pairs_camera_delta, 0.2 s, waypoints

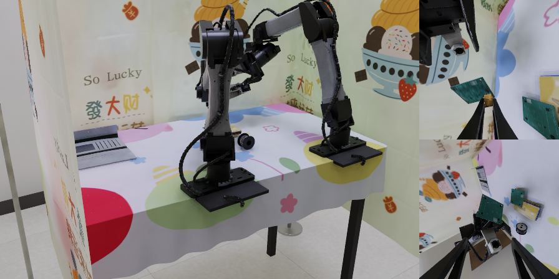R 92 -216 1452, -70 59 -40, 49 81 33, 69. L 29 -142 1421, 15 -3 99, 27 96 -1, 15. Camera 523, 0 -93 -37

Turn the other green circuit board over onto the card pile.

R: position x=-7 y=-18 z=+2 rotation rx=-7.6 ry=+2.7 rz=+2.8 grip=-1 | L: position x=+10 y=-37 z=-4 rotation rx=+12.6 ry=+5.4 rz=+4.1 grip=-15
